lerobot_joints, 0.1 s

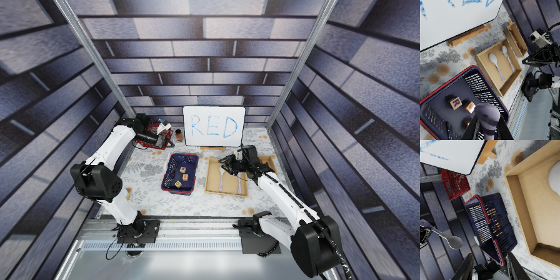R joints 16 67 44 -21 -35 66, 280 -125 184, 41 71 -57, -37 -44 -82, 40. L joints -3 105 102 -78 52 24, 359 150 253, 6 -78 -62, -55 -54 63, 21. Camera -50 -58 799, 63 0 -77, -1 -100 0
{"right_j1.pos": 15.7, "right_j2.pos": 66.8, "right_j3.pos": 43.9, "right_j4.pos": -21.2, "right_j5.pos": -35.3, "right_j6.pos": 66.1, "right_grip.pos": 42, "left_j1.pos": -3.4, "left_j2.pos": 104.8, "left_j3.pos": 102.2, "left_j4.pos": -77.6, "left_j5.pos": 51.5, "left_j6.pos": 24.0, "left_grip.pos": 22}

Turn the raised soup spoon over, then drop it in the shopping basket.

{"right_j1.pos": 18.6, "right_j2.pos": 72.7, "right_j3.pos": 48.9, "right_j4.pos": -32.4, "right_j5.pos": -25.1, "right_j6.pos": 58.6, "right_grip.pos": 42, "left_j1.pos": -1.0, "left_j2.pos": 109.9, "left_j3.pos": 109.2, "left_j4.pos": -88.5, "left_j5.pos": 41.8, "left_j6.pos": 40.7, "left_grip.pos": 0}
